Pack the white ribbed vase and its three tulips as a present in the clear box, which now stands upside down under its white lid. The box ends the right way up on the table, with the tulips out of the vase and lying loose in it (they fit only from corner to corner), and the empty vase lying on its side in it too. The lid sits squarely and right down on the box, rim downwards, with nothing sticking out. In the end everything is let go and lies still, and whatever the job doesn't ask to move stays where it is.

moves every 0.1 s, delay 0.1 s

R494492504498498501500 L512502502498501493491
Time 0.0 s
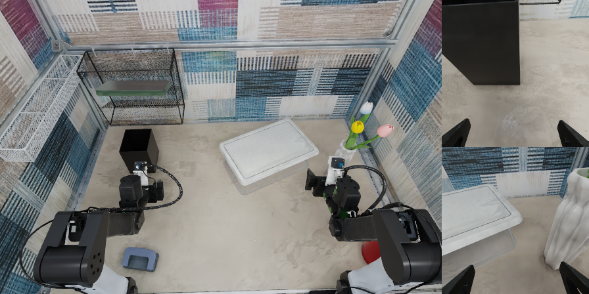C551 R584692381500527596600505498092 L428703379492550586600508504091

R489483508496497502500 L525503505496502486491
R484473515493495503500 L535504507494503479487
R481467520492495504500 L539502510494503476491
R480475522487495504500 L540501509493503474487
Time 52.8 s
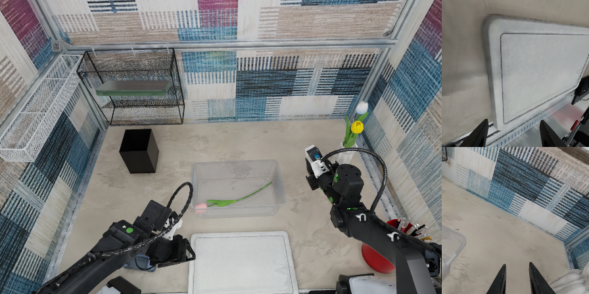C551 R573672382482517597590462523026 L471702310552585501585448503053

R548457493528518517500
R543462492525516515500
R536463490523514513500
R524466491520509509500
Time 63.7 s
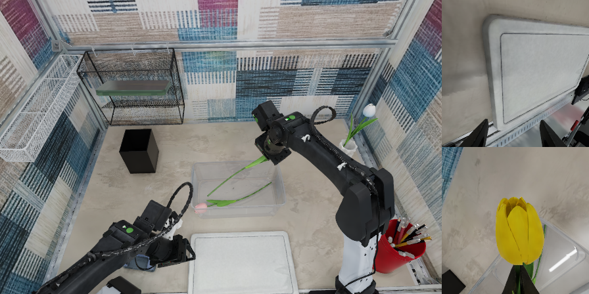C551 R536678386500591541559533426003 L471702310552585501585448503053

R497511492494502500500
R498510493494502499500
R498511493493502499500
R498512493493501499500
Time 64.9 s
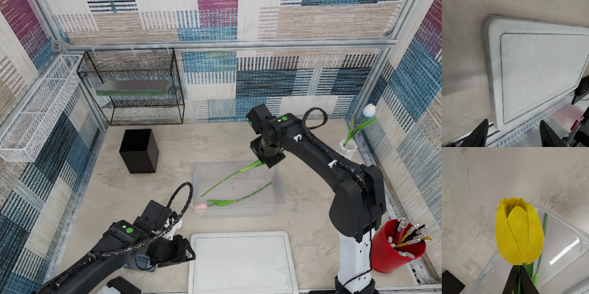C551 R533682385499594535556529422003 L471702310552585501585448503053

R503502498
hold
R501498501
R500498501
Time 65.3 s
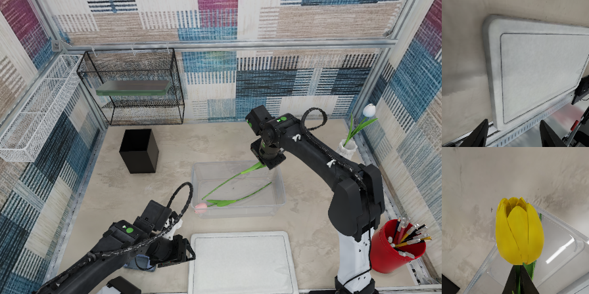C551 R533683384500595533556527422003 L471702310552585501585448503053

R500498502
hold
hold
hold
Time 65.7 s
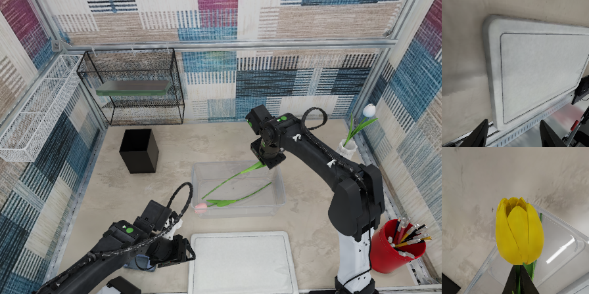C551 R533682384500594533556527422003 L471702310552585501585448503053

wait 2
R500505500500500498500
R499510499501500497500
R498515499500501496500
R497519498500501495500
R494523496498501496500
R493526494496501497500
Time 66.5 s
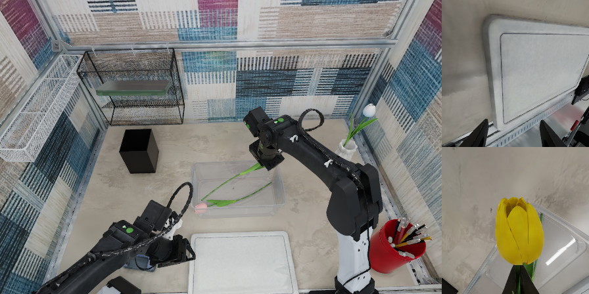C551 R532686384502595532557525422003 L471702310552585501585448503053

R492529493494502499500
R491530492492502501500
R493533492489501504500
R493535492487501506500
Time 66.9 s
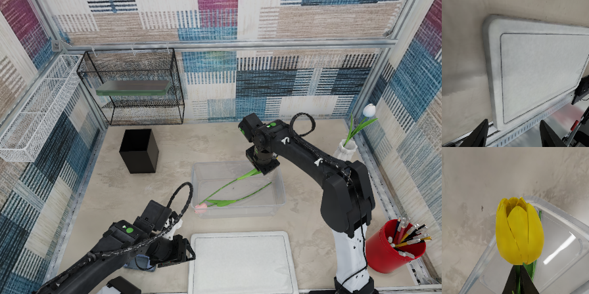C551 R530693382503596526556520419003 L471702310552585501585448503053

R495533493487501508500
R497531494488501508500
R498527494489501508500
R497526494490500508500
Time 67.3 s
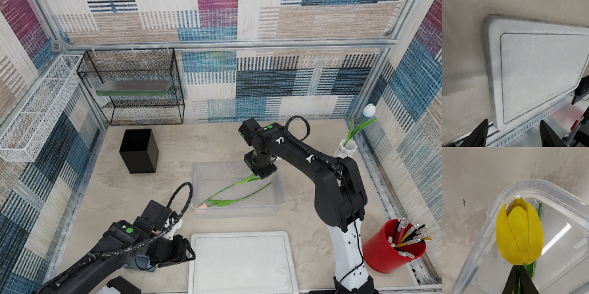C551 R529701382497599516553515417003 L471702310552585501585448503053

R497520493492499506517
R498515494495499504517
R499509495497499502512
R500507495498498501500
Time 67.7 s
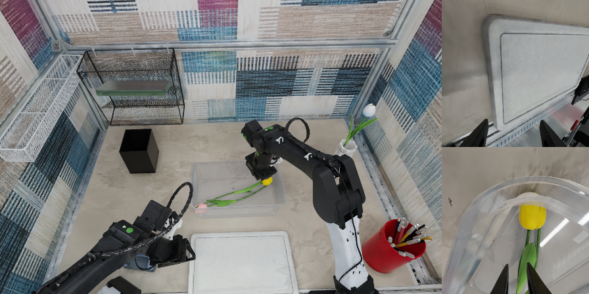C551 R528705381492599511552514416019 L471702310552585501585448503053

R501506495
R501506495
R503488494
R504469494
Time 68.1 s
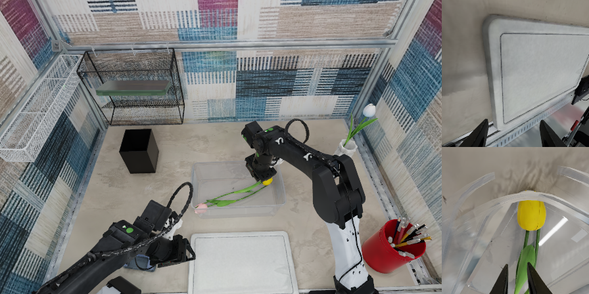C551 R528706380492599510553513416019 L471702310552585501585448503053

R510452495501499499500
R516438497504499497500
R530444499509498492500
R542453500514497487500
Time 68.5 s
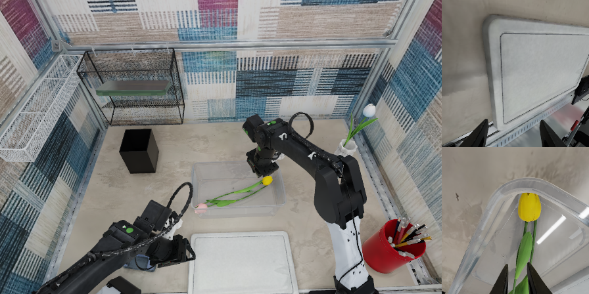C551 R530695381493599511554514417019 L471702310552585501585448503053

R539468500513497487500
R542475504514497485500
R543478509517496483500
R534481509515496486500
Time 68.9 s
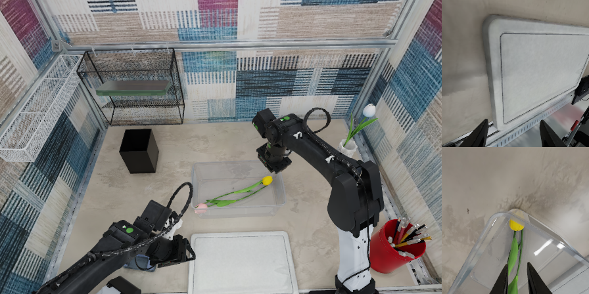C551 R540689380503598520558514420019 L471702310552585501585448503053

R536475512518496485500
R538470516521495484500
R545470515523495481500
R548467516525495480500
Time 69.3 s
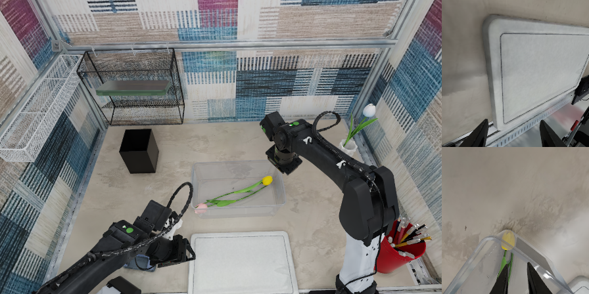C551 R550687381515594531564515425019 L471702310552585501585448503053

R547465518526495479505
R546464519527495478505
R545464519527496477500
R544463519527497477500
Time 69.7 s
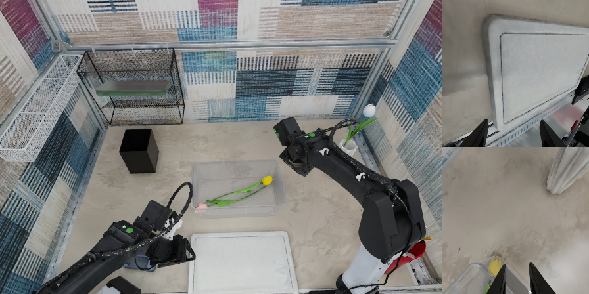C551 R566683382530581551573515433024 L471702310552585501585448503053

R543460518527498477500
R543458518527499477500
R543456517527501476500
R543454517527502476500
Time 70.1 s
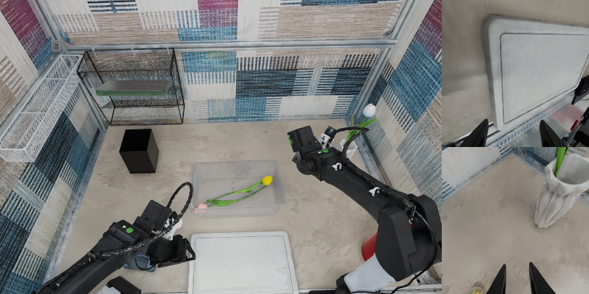C551 R577679384541566563578510438024 L471702310552585501585448503053

R541452516526502476500
R540449516526503477500
R538445515526503478505
R536442515527503478505
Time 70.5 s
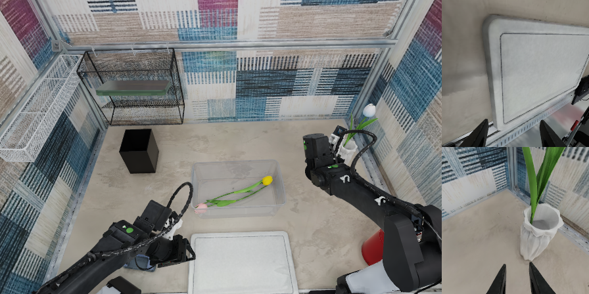C551 R591674388554541573580501440026 L471702310552585501585448503053

R534439514526503478500
R532436513526503478500
R521445509522502484500
R511460505516502490500
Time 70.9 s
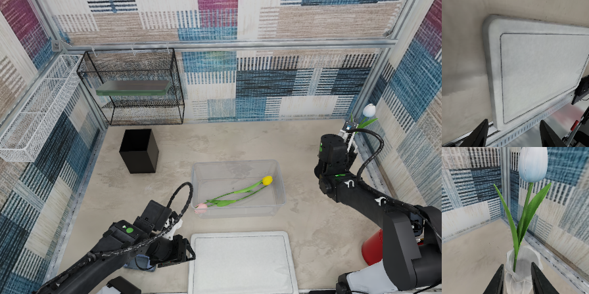C551 R601663392561517577579495439028 L471702310552585501585448503053

R503474502511501495500
R501481501508501498500
R501486500507501500500
R501488499506501500500
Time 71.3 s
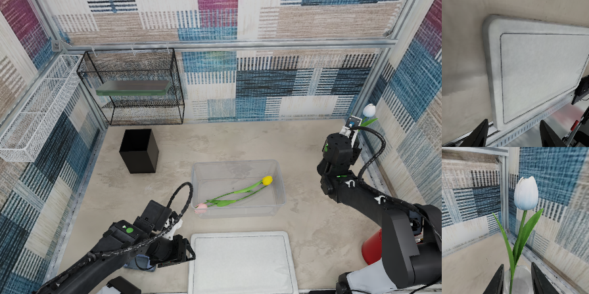C551 R602659392561510578579494439028 L471702310552585501585448503053

R501490499505501500500
R501493499503501500500
R500497499
hold
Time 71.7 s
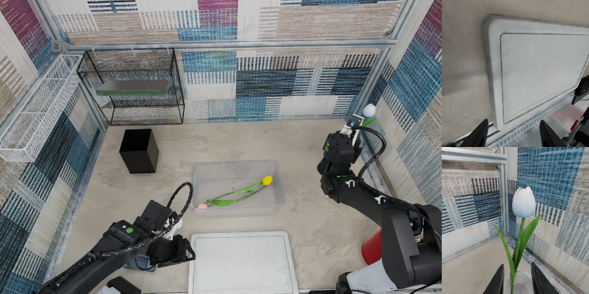C551 R602657392562507578578497438028 L471702310552585501585448503053

hold
hold
hold
R507499507504501502500
R514498515508502503500
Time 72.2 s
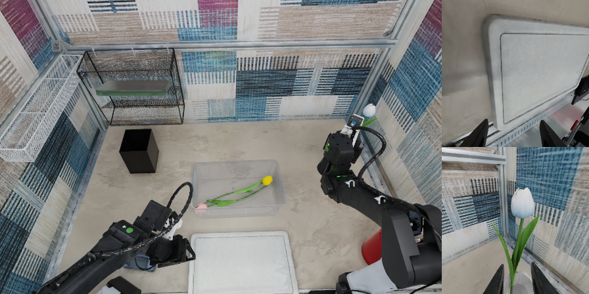C551 R602656392562506578578497438028 L471702310552585501585448503053

R518498522509501503500
R518494526509500503500
R514488526509498503500
R510485525508497503500
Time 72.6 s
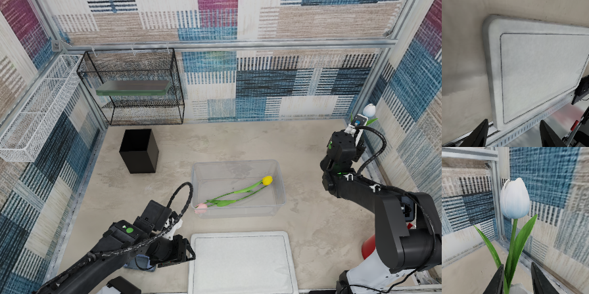C551 R609659397566505575575500434028 L471702310552585501585448503053

R508488522506497502500
R506492519504497502500
R503494514503497502495
R500495510503497502495
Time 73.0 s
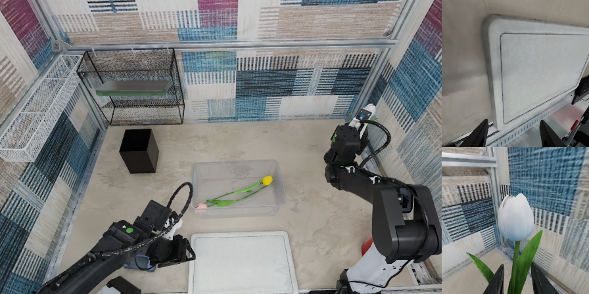C551 R612658402566503575575502434028 L471702310552585501585448503053

R498495508503497502492
R498496507502497501492
R499496507502497501492
R499496507502497501492
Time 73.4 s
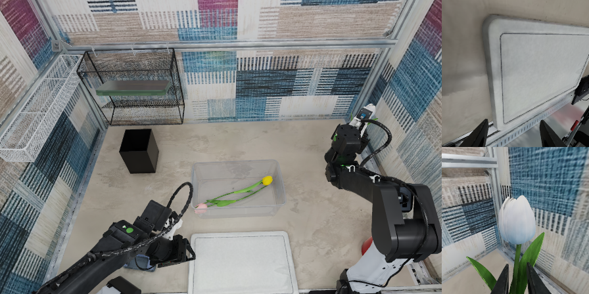C551 R612657402565503576576503435016 L471702310552585501585448503053

R499496506502498501493
R499497504502499501495
R499499502501499501495
R500500500500500500495
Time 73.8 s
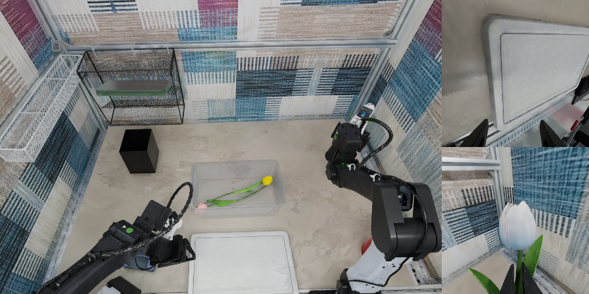C551 R612656404564502577577505436004 L471702310552585501585448503053

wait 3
R500500499500500500506
R500489500
R501478500
R501464500501500499500
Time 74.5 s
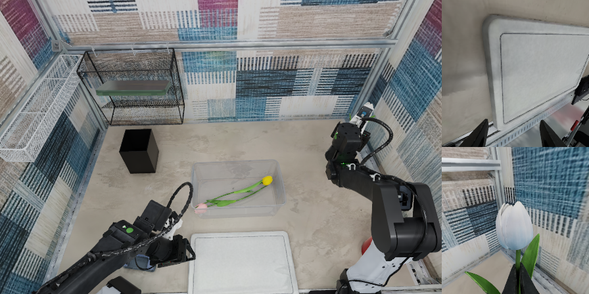C551 R612656404564502577577505436003 L471702310552585501585448503053

R501455498
R502442496
R502435496501500498500
R501431496
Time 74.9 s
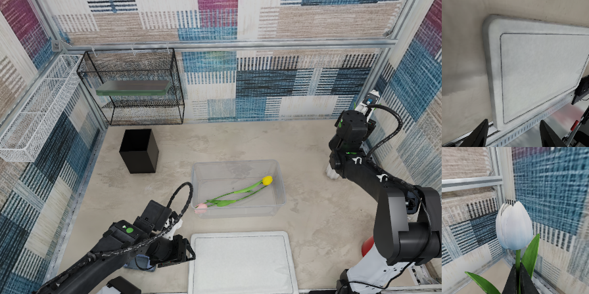C551 R613640406564499577577507436003 L471702310552585501585448503053

R501433495499500497500
R498439495497500498500
R496444495496499499500
R486462493494498504500
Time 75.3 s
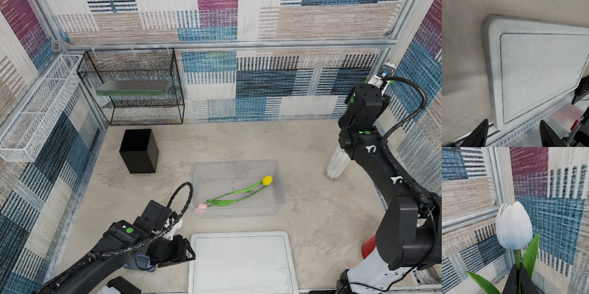C551 R613617407564495577577509436003 L471702310552585501585448503053

R476480493492498508500
R466510492489497513500
R460528491487497516500
R463537490487498516500
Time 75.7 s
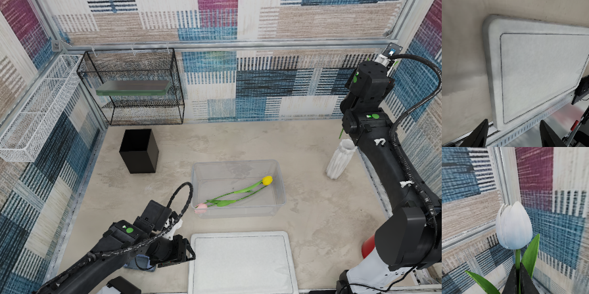C551 R604610407560503580579515440003 L471702310552585501585448503053

R467537486487500516500
R468534484489501516500
R468534483489501516500
R478528486491501511500
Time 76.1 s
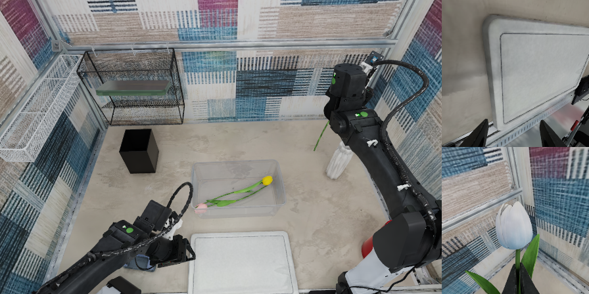C551 R591619404555520581578522442003 L471702310552585501585448503053

R479532486490501511500
R478535486489501511500
R471538486488500513500
R478529488491501509500
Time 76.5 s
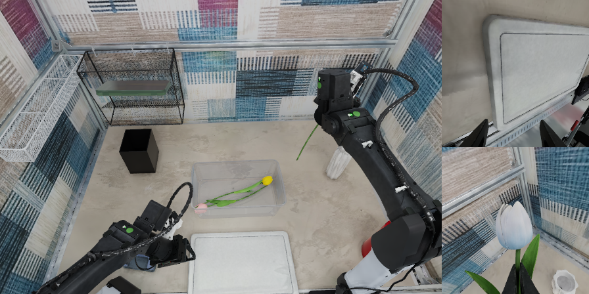C551 R585626401551531580576526441003 L471702310552585501585448503053

R479532487490501510500
R478535487489500511500
R472538486488499513500
R469542486486499513500
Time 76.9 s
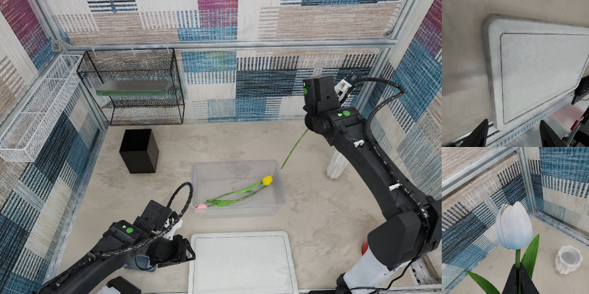C551 R576635399546544577573531439003 L471702310552585501585448503053

R469543485485500514500
R470543484485500514500
R471543483485501514500
R471543482485501513500
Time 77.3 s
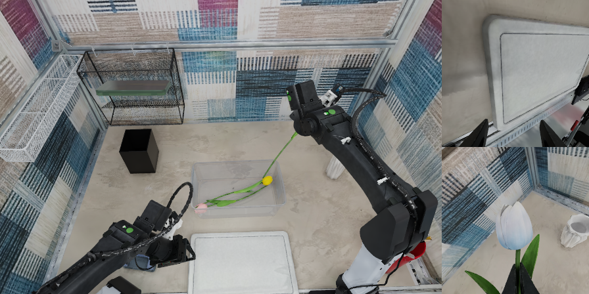C551 R567647397537559571569534436003 L471702310552585501585448503053

R470542482485501513500
R479531484488501509500
R478531484489502508500
R476531484489502508500
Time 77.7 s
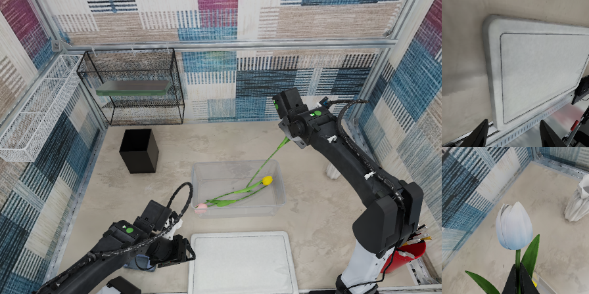C551 R559656394531570565565535432003 L471702310552585501585448503053

R470536483487502510500
R477530485488502507500
R477530485488502507500
R476529483489502506500
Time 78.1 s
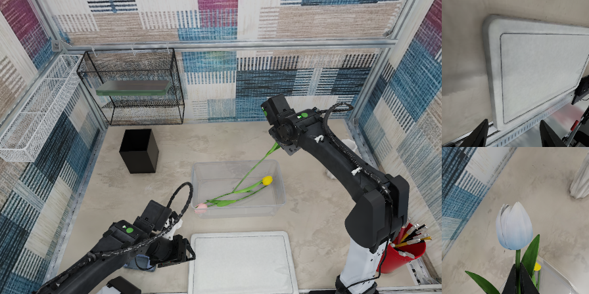C551 R550666392524578557560535428003 L471702310552585501585448503053

R472531482489502507500
R477528483489502505500
R481525484490502503500
R485521485491502502500
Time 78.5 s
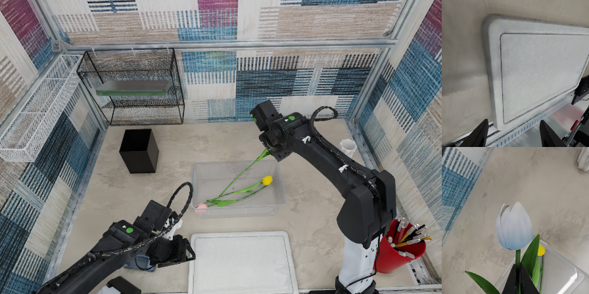C551 R542674390518584551556534425003 L471702310552585501585448503053

R485518485492502501500
R487516486493501501500
R490515487494501500500
R494513487494501499500
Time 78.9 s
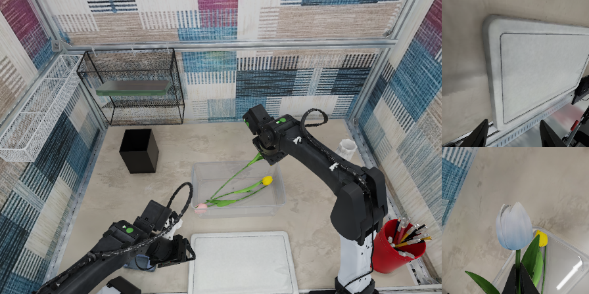C551 R537677388515586548554534423003 L471702310552585501585448503053

R495513488494501499500
R495514488494500498500
R495513488494500498500
R495512488494500498500
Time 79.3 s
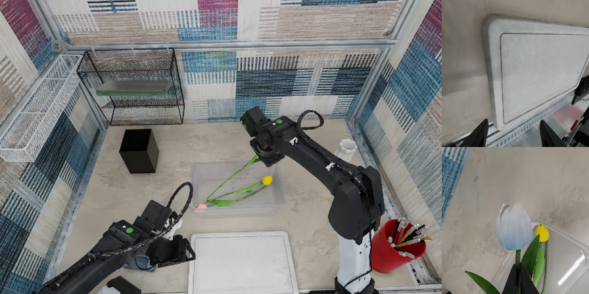C551 R535679387514588546552533421003 L471702310552585501585448503053

R497510489495500498500
R499508490495499497500
R501506490496499497500
R501505490496499496500
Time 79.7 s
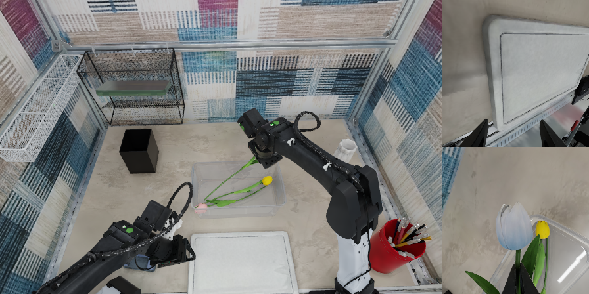C551 R534681387513588545551533421003 L471702310552585501585448503053

R502505491496499496500
R502505491496499496500
R503505492497500496500
R503503494498500497500
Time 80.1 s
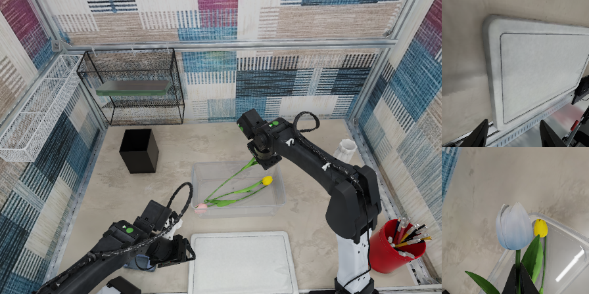C551 R533682385514589543553531421003 L471702310552585501585448503053

R503502496
R503501499
R503501500
R503500500
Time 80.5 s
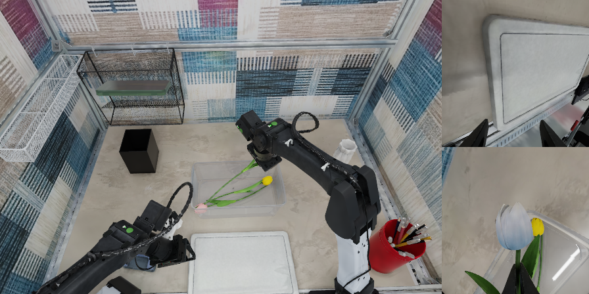C551 R533682384514590542553529420003 L471702310552585501585448503053

R502501500
hold
hold
hold
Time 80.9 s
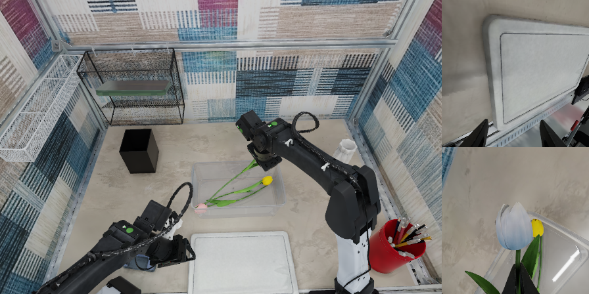C551 R534682385515589543553529420003 L471702310552585501585448503053

hold
hold
hold
R499498501
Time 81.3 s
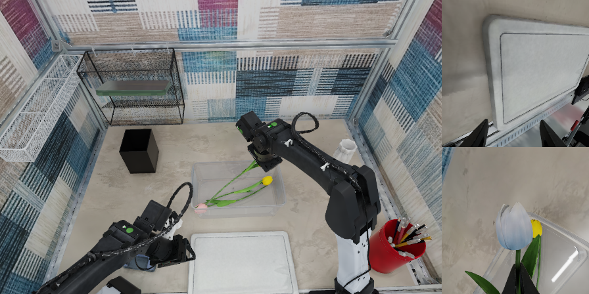C551 R534682384516589542553528420003 L471702310552585501585448503053

R499498501
R498500503501505502500
R497501505502509504500
R496504504502509502500
R495507502502507499500
R494508501502504497500
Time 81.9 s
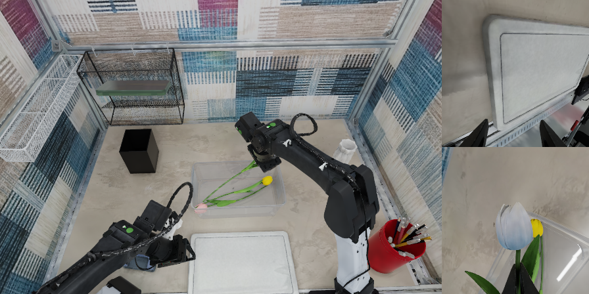C551 R534684384518589542547530417003 L471702310552585501585448503053

R495509500501503497500
R494512499499502498500
R493517497497502499500
R491523496494502501500
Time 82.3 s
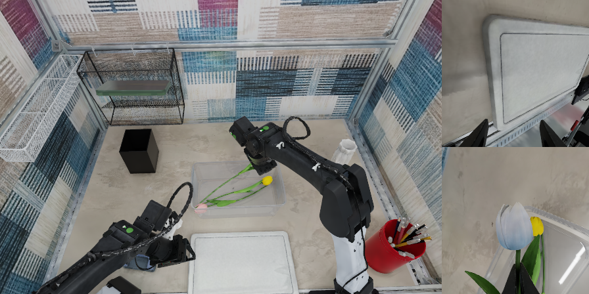C551 R531687384521589541546528416003 L471702310552585501585448503053

R490526494491502502500
R492530495488502505500
R493531495486501508500
R494528496487501509500
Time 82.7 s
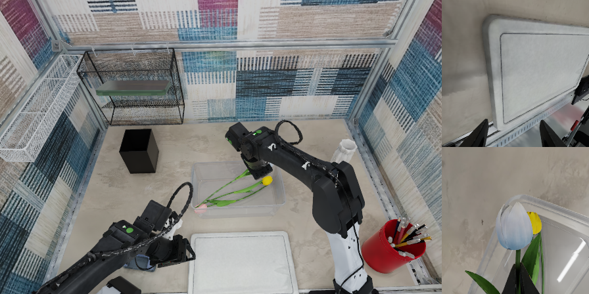C551 R529695382520592534545522413003 L471702310552585501585448503053

R495526497488500510500
R496524498489500510500
R496525497489500510500
R496526496489499510500
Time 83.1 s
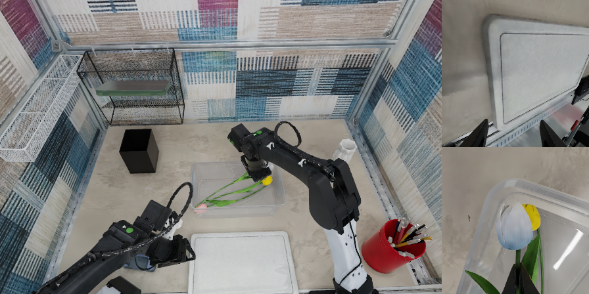C551 R528701382513596526541518411003 L471702310552585501585448503053

R496528495489498510500
R496521496492498508517
R496514497494498506517
R496508498496498504511
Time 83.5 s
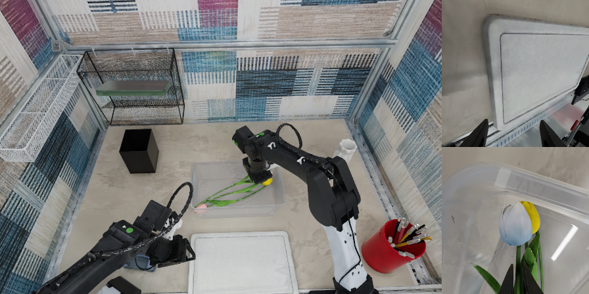C551 R528707381507598520540515410019 L471702310552585501585448503053

R497506498496498503500
R499506498496498502500
R500506497496498501500
R500489495497499501500
